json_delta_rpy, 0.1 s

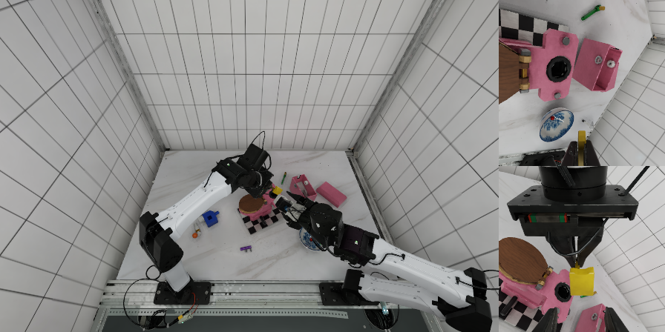R 234 -63 290, 82 49 -29, 56 -58 60, 41. L 311 -13 258, 34 -53 -78, 54 -57 62, 6. Camera -119 57 882, 64 1 -76, 0 -100 0

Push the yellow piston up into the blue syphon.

{"right": {"position": {"x": 0.5, "y": 0.5, "z": -0.1}}, "left": {"position": {"x": 0.1, "y": -0.4, "z": 0.0}, "grip": 0.00}}
